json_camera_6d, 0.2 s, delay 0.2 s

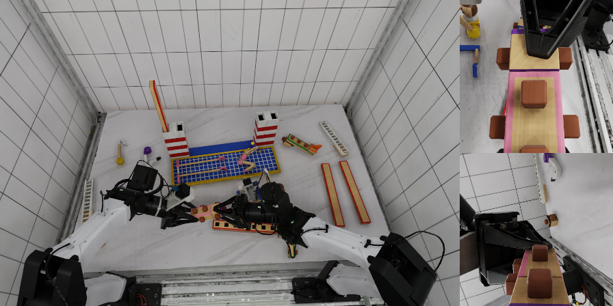R -31 174 801, -94 5 34, 28 67 68, 31. L -108 187 816, 88 30 37, 6 70 -71, 31. Camera 933, 0 -55 -83
{"right": {"position": [-0.031, 0.174, 0.801], "rotation": [0.194, -0.737, 0.647, 0.278, 0.674, 0.685], "gripper": 0.031}, "left": {"position": [-0.108, 0.187, 0.816], "rotation": [0.474, -0.643, -0.601, 0.057, 0.704, -0.708], "gripper": 0.031}}

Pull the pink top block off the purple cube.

{"right": {"position": [-0.017, 0.145, 0.809], "rotation": [0.319, -0.738, 0.595, 0.246, 0.671, 0.700], "gripper": 0.000}, "left": {"position": [-0.137, 0.215, 0.846], "rotation": [0.607, -0.679, -0.414, 0.189, 0.629, -0.754], "gripper": 0.000}}
